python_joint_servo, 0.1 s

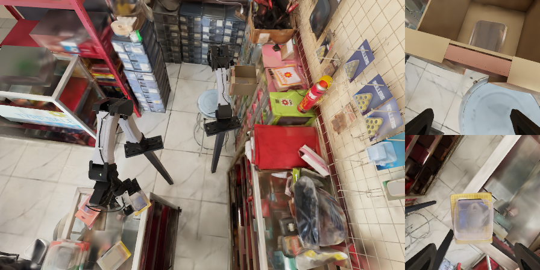R joints -24 81 58 -53 -11 -41, 275 -310 388, 28 10 -95, 32 -95 0, 92. L joints 169 156 106 -29 34 78, -470 417 143, -2 56 -83, 100 -3 -5, 91. Camera 466 -26 1313, -39 11 -91, 28 96 0
right.servo_j([-0.411, 1.414, 1.017, -0.933, -0.192, -0.722])
right.gripper.move(0.092)
left.servo_j([2.946, 2.727, 1.843, -0.505, 0.588, 1.354])
left.gripper.move(0.091)

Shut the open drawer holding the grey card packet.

left.servo_j([2.955, 2.879, 2.041, -0.654, 0.665, 1.442])
left.gripper.move(0.092)
